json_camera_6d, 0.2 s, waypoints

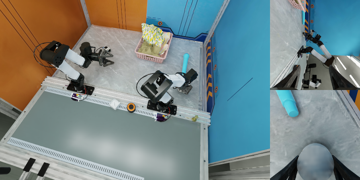R 348 -18 1042, 31 13 94, 76 56 -32, 72. L -160 -214 994, 98 17 -10, 2 -59 -81, 65. Camera 888, 0 -54 -84
{"right": {"position": [0.348, -0.018, 1.042], "rotation": [0.569, -0.819, -0.070, 0.764, 0.558, -0.325], "gripper": 0.072}, "left": {"position": [-0.160, -0.214, 0.994], "rotation": [0.196, -0.793, 0.576, 0.016, -0.585, -0.811], "gripper": 0.065}}

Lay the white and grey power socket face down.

{"right": {"position": [0.338, -0.002, 1.046], "rotation": [0.602, -0.799, -0.012, 0.752, 0.572, -0.328], "gripper": 0.092}, "left": {"position": [-0.159, -0.218, 0.989], "rotation": [0.204, -0.808, 0.553, 0.004, -0.564, -0.826], "gripper": 0.065}}
